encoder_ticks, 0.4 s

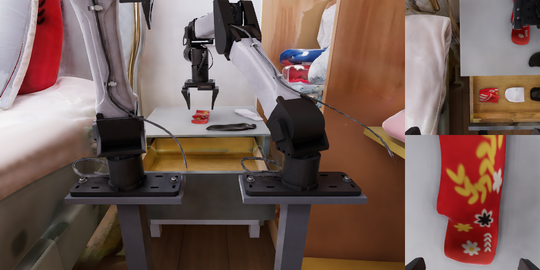R joints 23 147 140 -81 1 25, 460 38 377, 3 1 -100, -3 -100 -1, 78. L joints 12 76 99 -85 7 12, 270 201 638, 47 -1 -88, -3 -100 0, 91. Camera -409 -1 594, 93 4 -35, 3 -100 -3
2315,3718,3642,1128,2054,2329,78,2190,2910,3171,1081,2129,2189,91

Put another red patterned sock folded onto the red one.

2316,3753,3635,1149,2052,2325,78,2190,2910,3171,1081,2129,2189,92
